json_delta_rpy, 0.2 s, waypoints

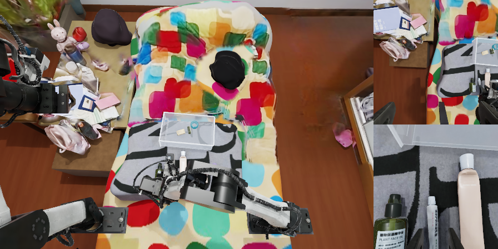R 194 69 47, 61 -2 -80, -2 -100 1, 28. L 273 357 493, 48 0 -88, 1 -100 1, 94. Camera -32 7 964, 45 0 -89, 0 -100 1

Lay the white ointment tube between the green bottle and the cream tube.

{"right": {"position": {"x": -5.2, "y": 2.5, "z": 72.9}, "rotation": {"roll": 0.4, "pitch": -0.4, "yaw": -0.2}, "grip": 0.30}, "left": {"position": {"x": 0.0, "y": -0.1, "z": 0.0}, "rotation": {"roll": 0.0, "pitch": 0.0, "yaw": -0.1}}}
